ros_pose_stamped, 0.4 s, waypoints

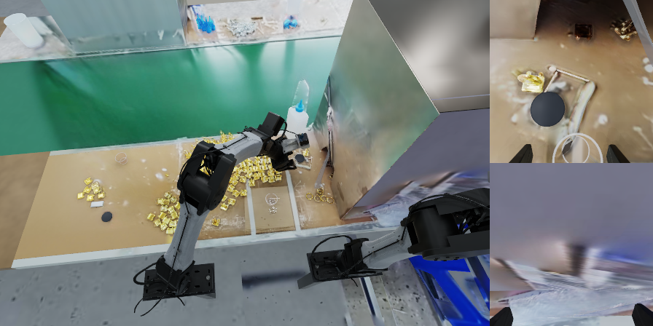R 105 -531 224, 84 -2 -55, 0 -100 3, 95. L 364 -153 38, 2 -67 -75, -100 -3 1, 61. Camera -93 47 840, 50 -3 -87, -10 -100 -2
right_pose: {position: {x: 0.1053, y: -0.5306, z: 0.2238}, orientation: {x: 0.880, y: 0.007, z: 0.475, w: 0.014}}
right_gripper: {position: 0.0946}
left_pose: {position: {x: 0.3636, y: -0.1531, z: 0.0385}, orientation: {x: 0.672, y: -0.649, z: 0.253, w: 0.251}}
left_gripper: {position: 0.0613}

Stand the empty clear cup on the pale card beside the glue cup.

right_pose: {position: {x: 0.1054, y: -0.5306, z: 0.2239}, orientation: {x: 0.880, y: 0.007, z: 0.475, w: 0.014}}
left_pose: {position: {x: 0.3582, y: -0.1536, z: 0.0314}, orientation: {x: 0.678, y: -0.647, z: 0.248, w: 0.246}}
left_gripper: {position: 0.0615}
